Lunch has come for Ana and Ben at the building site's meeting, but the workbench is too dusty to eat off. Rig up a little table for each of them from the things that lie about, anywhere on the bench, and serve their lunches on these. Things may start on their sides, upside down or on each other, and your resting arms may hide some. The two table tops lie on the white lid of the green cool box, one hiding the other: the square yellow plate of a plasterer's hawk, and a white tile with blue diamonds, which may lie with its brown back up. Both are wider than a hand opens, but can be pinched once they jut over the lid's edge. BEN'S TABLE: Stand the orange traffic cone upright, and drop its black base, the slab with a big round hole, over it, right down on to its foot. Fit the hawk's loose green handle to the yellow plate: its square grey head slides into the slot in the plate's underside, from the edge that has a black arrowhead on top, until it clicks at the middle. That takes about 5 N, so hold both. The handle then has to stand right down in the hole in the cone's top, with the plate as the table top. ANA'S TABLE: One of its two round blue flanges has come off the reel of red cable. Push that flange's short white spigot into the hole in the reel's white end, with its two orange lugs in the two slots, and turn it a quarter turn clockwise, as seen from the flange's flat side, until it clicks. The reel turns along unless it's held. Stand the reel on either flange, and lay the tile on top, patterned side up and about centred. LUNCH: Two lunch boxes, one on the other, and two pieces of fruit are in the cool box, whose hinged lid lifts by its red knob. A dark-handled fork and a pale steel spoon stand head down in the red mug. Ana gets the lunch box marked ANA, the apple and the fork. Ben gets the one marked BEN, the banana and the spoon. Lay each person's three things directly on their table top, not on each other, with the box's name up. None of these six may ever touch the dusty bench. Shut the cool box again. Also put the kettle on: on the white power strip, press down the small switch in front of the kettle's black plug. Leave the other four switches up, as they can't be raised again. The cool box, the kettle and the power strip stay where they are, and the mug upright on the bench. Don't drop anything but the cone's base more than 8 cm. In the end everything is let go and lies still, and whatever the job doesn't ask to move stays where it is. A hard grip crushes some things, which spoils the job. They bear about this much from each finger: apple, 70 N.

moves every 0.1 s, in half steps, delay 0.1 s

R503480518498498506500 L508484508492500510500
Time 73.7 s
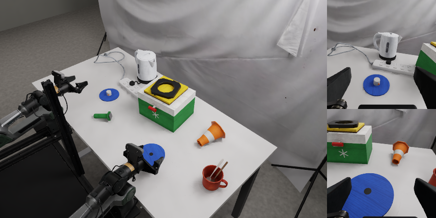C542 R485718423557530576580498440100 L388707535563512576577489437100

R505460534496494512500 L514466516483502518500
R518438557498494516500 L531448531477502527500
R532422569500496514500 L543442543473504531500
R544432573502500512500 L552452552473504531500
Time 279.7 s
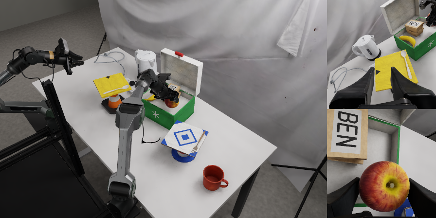C542 R508720507549584523578469446072 L400671526575544549535537414026

hold
hold
R517498478498504500490 L524492517490494502540
R533494455496510502490 L547482531482490503540
R533496455496510502490 L543484529482490501540
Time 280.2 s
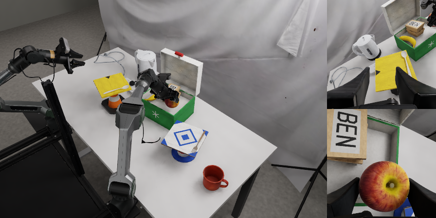C542 R509719505550584523578469445072 L403670529574547549537533413061

R540500445494514504490 L549488530482488501525
R540504437492516504490 L557490530482488503512
R544506425492518504490 L571488536480486503500
R532506445494512504490 L547492525486490504500
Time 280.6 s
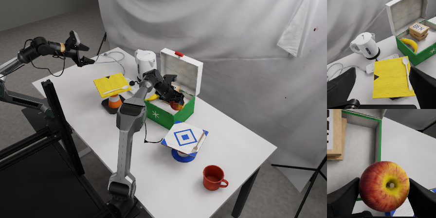C542 R516717496550585517573469439072 L412668534569553549542525413085

R532506443494514504490 L551498522486488502500
R530506439494514504490 L561502520486488502500
R536508425494518504490 L575502526484484502500
R528508443494514502490 L553502520488490502500
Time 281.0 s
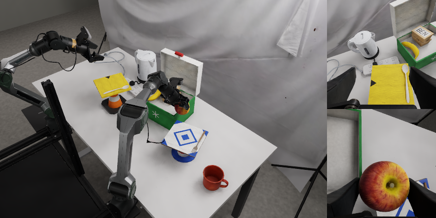C542 R521716487550586512569469435072 L423667539565558549548518414085

R528508441496516502490 L554506516490488502500
R528510435498518500490 L562510514490488502500
R534510423500522500490 L576510514490486502500
R530510443500518498490 L554508512492490502500
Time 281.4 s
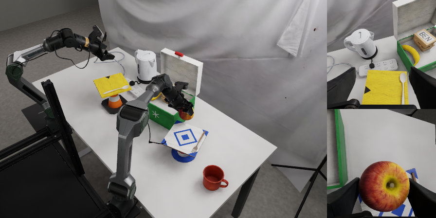C542 R526716477550586506563469429072 L434670542561562550554514417085

R530510445502518496490 L554514508494490502500
R530512443504518494490 L562516506494488500500
R534516433506520492490 L576520506492486500500
R528512449504516492490 L554516504494488500500
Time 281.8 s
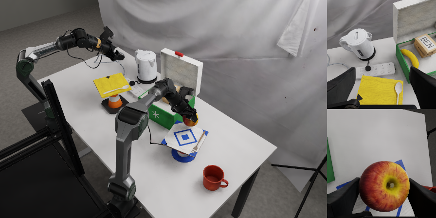C542 R530716468552585503555469423072 L445673544557565551559511420085

R519520469504510494490 L552518502496488500500
R512528484502506496490 L558520500496488500500
R508536488 L572524500496486500500
R508530490 L550520498496490500500
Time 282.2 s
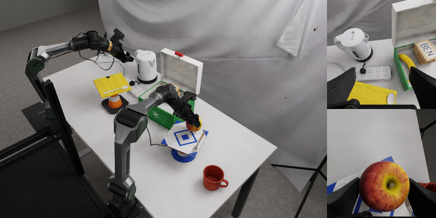C542 R532719464554584502551469420072 L456677545553566553564509424085

R506528492 L550524496498490498500
R504528496 L556526492498490498500
R504532496 L568530490498488498500
R504528496 L548524491498490498500
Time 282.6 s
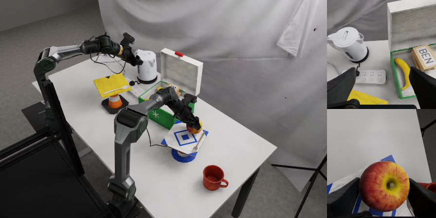C542 R533721463555584503551470419072 L466682544551567555568508427085

R504522496 L546528489500490498500
R502520496 L550530488500490496500
R502520496 L563536484500488496500
R502520496 L544526485500490498500
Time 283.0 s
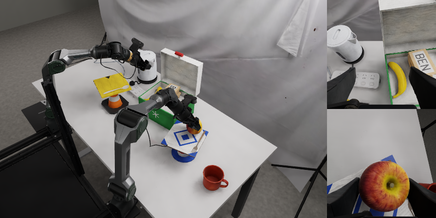C542 R533722463555583503550470419072 L476689543548566557572506431085

R502520496 L543530483500490498500
R502516496 L547532481500490496500
R502510496 L557540478502488494500
R502504498 L539530481502492496500
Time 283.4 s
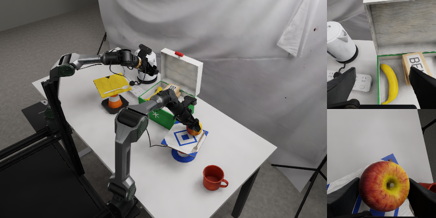C542 R533724463555584502550469419072 L484696540546566559576505435085

L537534479502492496500
L541536477502490494500
L551542474502490492500
L535532477502492494500
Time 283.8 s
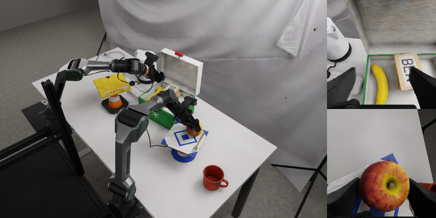C542 R533724463555584502550469419072 L492704537545564562579503439085

L533534475502492494500
L531534475504492494500
L533534475504492492500
L529532475504494494500
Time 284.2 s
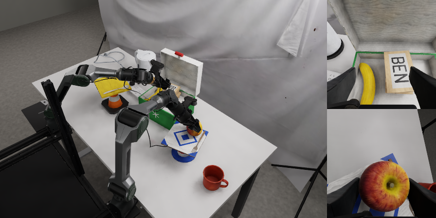C542 R533724463555584502550469419072 L498712533545562564581501442085

L517518482502494496500
L512510486502496496500
L508506486502496496500
L508506488
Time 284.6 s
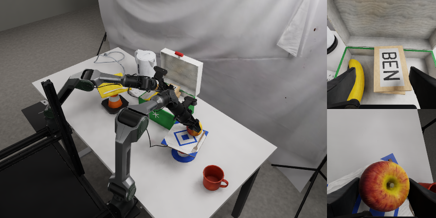C542 R533724463555584502550469419072 L502716530545561565582500443085

L506506486
L506506488502496498500
L504504488
L504502490
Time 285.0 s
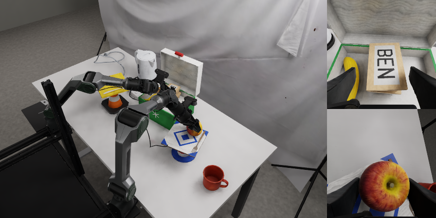C542 R533724463555584502550469419072 L504719529545560566583499444085

L504502490504498498500
L500498492
L498494494
L496492496
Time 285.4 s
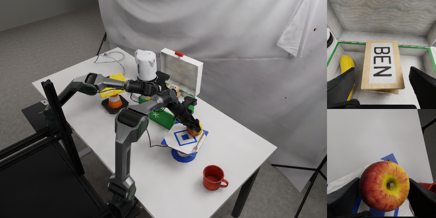C542 R533724463555584502550469419072 L505720528545559567583499445085

L496492496
L496492496
L496492496
L496494498
L496494498
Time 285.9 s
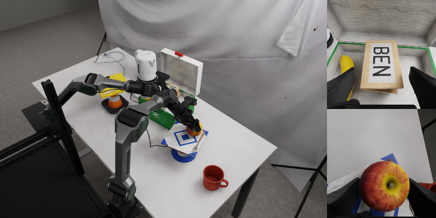C542 R533724463555584502550469419072 L505720527545559567583499444085

L496496500
L498496500
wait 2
L510510516
R500502500 L521524531
R500500500500502500514 L529534543
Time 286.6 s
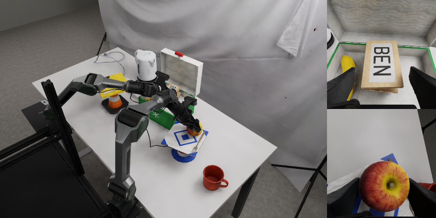C542 R533724463555584502550469419072 L505720528545558567584499445085

R500500500500502500511 L532544551
R488480498502502500507 L525532537
R478462497 L517520519
R478464497 L512510504
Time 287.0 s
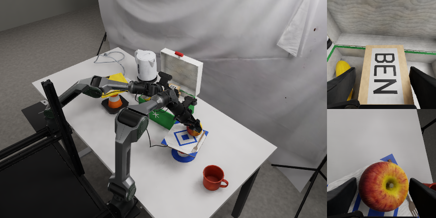C542 R533722463556583502550469419083 L507725535543559569585501447085

R476460497 L512504500
R476462499 L510506500
R476464499 L510506500
R482476499 L508508498
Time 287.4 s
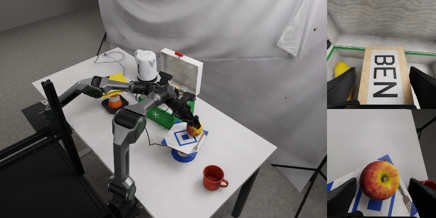C542 R531715463556583502548469418083 L508725535544558568584500446085

R486488500 L504504500
R488496500 L502502500498500498468
R488498500 L500500502500498498468
R488500500 L500500502500498500482
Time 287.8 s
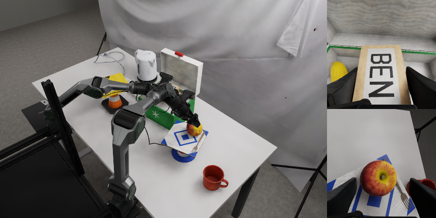C542 R531714462556583501548469418083 L509726534545559567583499445065

R488498502 L498500502500498500490
R490500502 L498500502500498500489
R494500500 L496500502500498500489
L496490502
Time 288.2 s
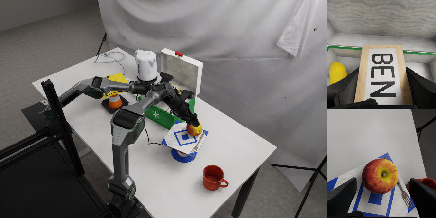C542 R529714462555583501549469418083 L509726534545559567583499445065

L496484502
L496480502
L498476502
L498474502
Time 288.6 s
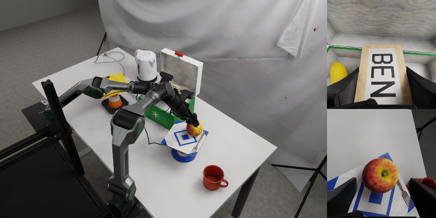C542 R529714462555583502549469418083 L509724534545559567583498445065

L498474502
L496476502
L496484502
L498490502
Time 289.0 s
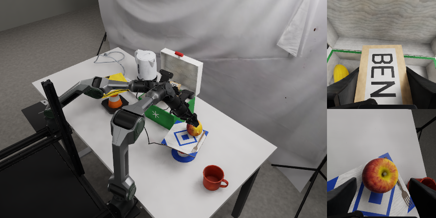C542 R529714462555583502549469418083 L509722534545559567584499445065

L498490502
L498490502
L498492502
L498492502
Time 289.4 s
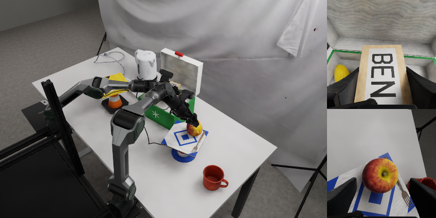C542 R529714462555583502549469418083 L509722534545559567584499445065

L498492502
L498494502
L500494502
L500494500
L500494500
hold
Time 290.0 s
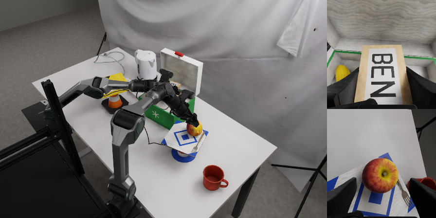C542 R529714462555583502549469418083 L509721534544559568584499446065

hold
R487500528498494500500 L482480511492508502490
R476500555498486502500 L461462523484514506490
R476502553498486502500 L465464523484514506490
R476508561500486502500 L461462523484516502490
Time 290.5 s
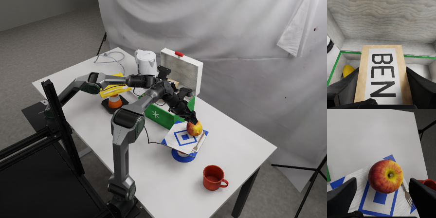C542 R526713468555583505553469421083 L504716538545564562582497443065

R474514567502486504500 L451466517482520501490
R472514579504484504500 L442466512480522501490
R478514561502488502500 L460474507486518500490
R480514563504488502500 L456478507488516500490
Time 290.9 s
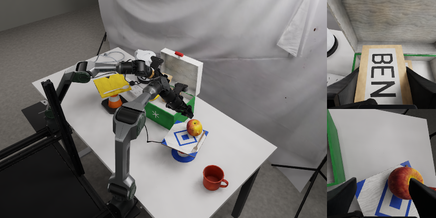C542 R522714478553584510559471425083 L495708541549570551577492437065

R480516571508488502500 L446484506486518500490
R475518583512486502500 L432486506484522502490
R480516567510488500500 L452488507488516498490
R480516569512488500500 L448490506490516498490
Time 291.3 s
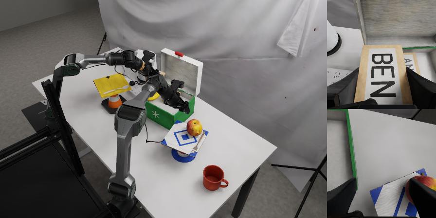C542 R519717488551584516564475428083 L484705544552574542572488431065

R480518575514488502500 L440496506490518496490
R475518587518486503500 L428498504490522498490
R480516567514488502500 L448498504492516496490
R478516569514488502500 L448500506494516496490
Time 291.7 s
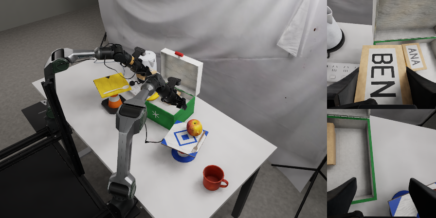C542 R516719499549584524569480430083 L472703545555577533565484426065

R478518573518490503500 L440504506496516494490
R473520585520488503500 L428508506496520494490
R478516569516490502500 L448506506496514494490
R476516569518490503500 L448508506500514492490
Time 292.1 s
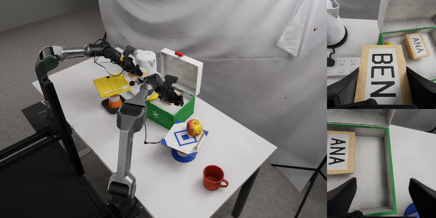C542 R512722509547582533573485433083 L461703547559577526558482421065

R474516573520490505500 L442512508502514490490
R469518583524490505500 L428514510504516490490
R474516567520492505500 L446510510504512490490
R474514559518492505500 L448512514508510490490
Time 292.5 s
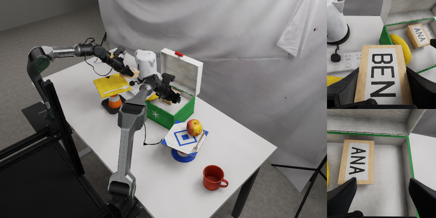C542 R509725519544579543577492436083 L449705548563574521551481416065

R476510553516492504500 L441516518512510488490
R476510557516492504500 L429520522516510488490
R479508545514494502500 L445516518514506490490
R485506532510496502500 L445518522518504491490
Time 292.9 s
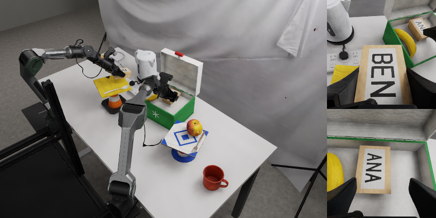C542 R506727526541577549579498439083 L438707550569570522544484412065

R491502518506498502500 L441520526520502491490
R498500512 L437522530524502493490
R500500510 L447518526520500495490
R498500510 L459522521516498496490
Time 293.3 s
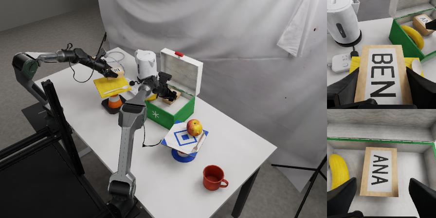C542 R505727527540577550579499439083 L429709554572564527540493409065

R498502510 L469528517512496496490
R498500508 L478530515508496498490
R500500506 L482528513506496498490
R500500504 L486522510504496498490
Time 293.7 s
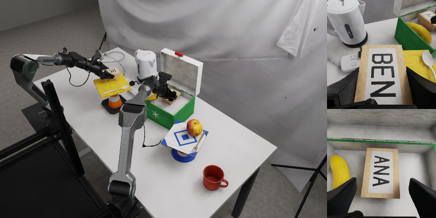C542 R505727528540576551579500439083 L425712556573560531540498408065

L490524506
L494526504
L496528504
L498530504496496502490
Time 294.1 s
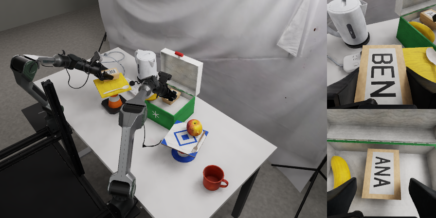C542 R505727528540576552579500439083 L424713556574558533540501408065

L498528504496496502490
L496526502494496502490
L498522500494496502490
L498520500494496502490
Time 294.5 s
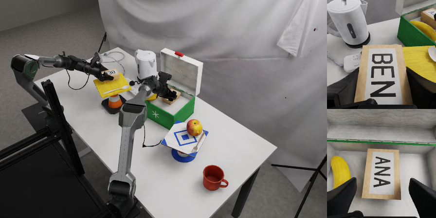C542 R505727528540576552579500439083 L424714556574558533540501408065

L498520500494496502490
L496520502494496502490
L498516500494496502490
L500508500
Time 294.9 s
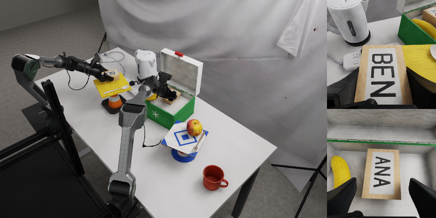C542 R505727528540576552579500439083 L424716557573559533541500409065

hold
hold
hold
hold
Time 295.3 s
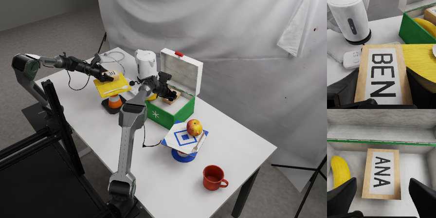C542 R505727528540576552579500439083 L423717557573560534543499410065

R510516512502502500500 L500500498500502500514
R519534525502504500500 L500500498500502500511
R525546535 L486484494502500500507
R531550535500506500500 L474466489
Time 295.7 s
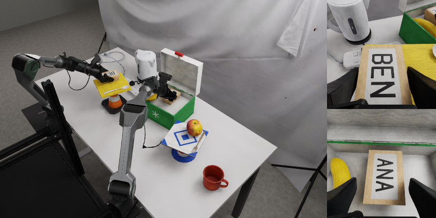C542 R505732532539576552579501439083 L423717557572560534543499410076

R527532521 L468452485
R518514507 L468446483
R510502496 L480458489
R508496494 L490474494
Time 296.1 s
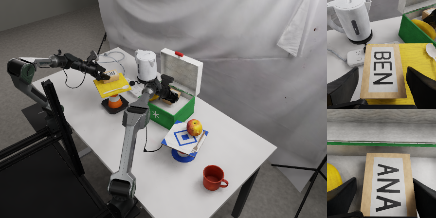C542 R508736536540575552578501438083 L418710555572560534543500410076

R506498494 L498486498
R508500492 L500490498
R506498494498502500470 L500488500
R506498496498502500470 L500488500
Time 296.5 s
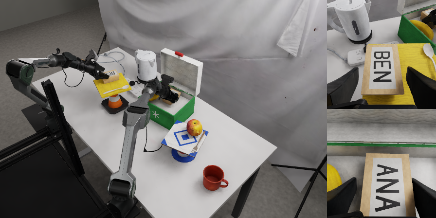C542 R508736535540576551578501437070 L418710554572560534543499410076

R504498498498500500483 L500490500
R500498500500500500489 L500494500
R498498502500500500489
R498498502502500500489
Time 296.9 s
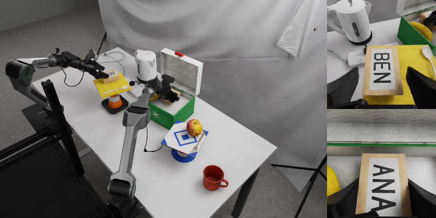C542 R509736535541576550577500437065 L418708554573560534543500409076

R498478500
R498462500
R498454500
R498448500
R498452500
